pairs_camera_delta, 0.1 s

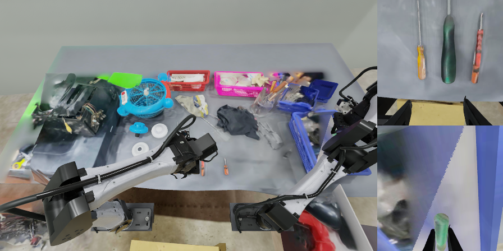R 624 27 724, 6 53 85, 97 16 -16, 13. L -17 154 651, -1 31 95, 100 1 1, 60. Camera 747, -1 -49 -87

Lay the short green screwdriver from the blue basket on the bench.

R: position x=-1 y=-9 z=-16 rotation rx=+1.2 ry=+1.0 rz=-1.6 grip=-13 | L: position x=+1 y=-2 z=-2 rotation rx=+0.0 ry=+0.0 rz=-0.6 grip=+1
